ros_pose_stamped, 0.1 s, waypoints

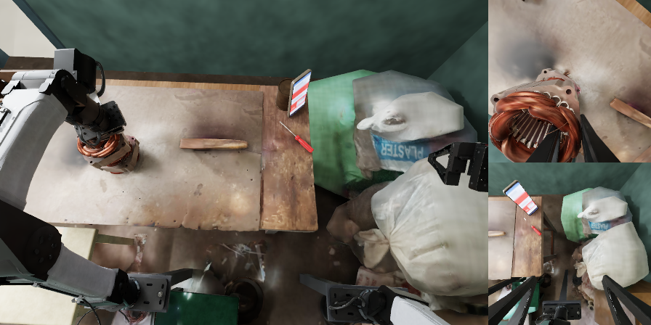R 275 -356 314, 52 0 -86, -2 -100 0, 95. L 390 372 137, 18 12 -98, 52 -86 -1, 28. Camera 105 15 702, 36 2 -93, 5 -100 0
right_pose: {position: {x: 0.2755, y: -0.3562, z: 0.3141}, orientation: {x: -0.963, y: 0.009, z: -0.268, w: 0.000}}
right_gripper: {position: 0.0946}
left_pose: {position: {x: 0.3901, y: 0.3717, z: 0.1374}, orientation: {x: -0.958, y: -0.266, z: -0.104, w: 0.033}}
left_gripper: {position: 0.0281}

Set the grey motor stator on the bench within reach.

left_pose: {position: {x: 0.3996, y: 0.3822, z: 0.1674}, orientation: {x: -0.953, y: -0.263, z: -0.145, w: 0.045}}
left_gripper: {position: 0.0000}
